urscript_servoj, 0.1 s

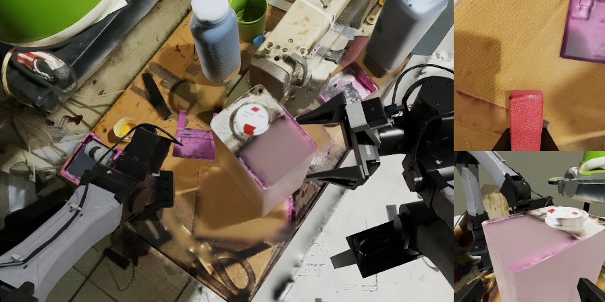R joints -8 42 14 17 -86 -9, 174 -159 209, 20 98 0, 98 -20 -4, 89. L joints -42 95 52 -33 -5 -22, 248 111 15, 23 -8 -97, -33 -94 0, 25. Camera 7 -11 853, 30 -4 -95, -32 -94 -6
servoj([-0.1393, 0.7367, 0.2391, 0.3051, -1.5007, -0.1576]) # right
rq_move(8) # right
servoj([-0.7347, 1.6607, 0.9097, -0.5837, -0.0808, -0.3927]) # left
rq_move(184) # left

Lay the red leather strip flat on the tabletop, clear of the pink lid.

servoj([-0.1409, 0.7264, 0.2542, 0.3166, -1.4759, -0.1634]) # right
rq_move(7) # right
servoj([-0.7358, 1.6238, 0.9544, -0.6636, -0.0809, -0.3931]) # left
rq_move(203) # left
